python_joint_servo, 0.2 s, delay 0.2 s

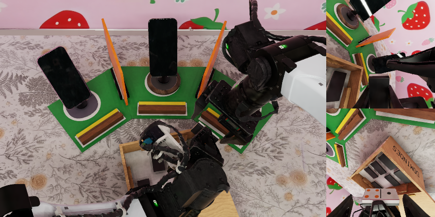R joints 24 107 93 -65 -22 59, 334 -88 165, 1 43 -90, -54 -75 -37, 76. L joints -64 109 58 26 -43 -82, 318 -72 149, 91 -28 -30, 13 -49 86, 26. Camera 6 7 759, 53 0 -85, 0 -100 0
right.servo_j([0.423, 1.862, 1.630, -1.138, -0.388, 1.031])
right.gripper.move(0.076)
left.servo_j([-1.115, 1.898, 1.006, 0.461, -0.757, -1.430])
left.gripper.move(0.026)

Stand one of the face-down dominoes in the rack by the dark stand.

right.servo_j([0.430, 1.870, 1.609, -1.133, -0.390, 1.040])
left.gripper.move(0.019)
